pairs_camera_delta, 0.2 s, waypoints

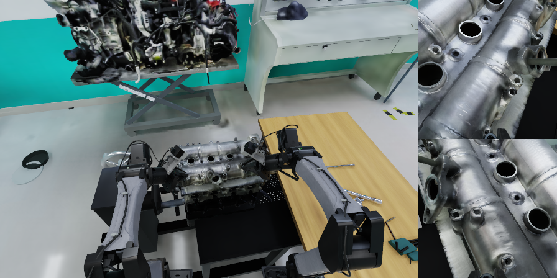R 139 104 770, -75 21 63, 27 -77 58, 12. L -92 132 749, 68 9 73, 60 49 -63, 12. Camera 871, -2 -68 -74

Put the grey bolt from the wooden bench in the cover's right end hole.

R: position x=+0 y=+11 z=+9 rotation rx=-2.0 ry=+1.4 rz=+0.2 grip=-12 | L: position x=-4 y=+4 z=+8 rotation rx=-2.0 ry=-1.5 rz=-0.6 grip=-12
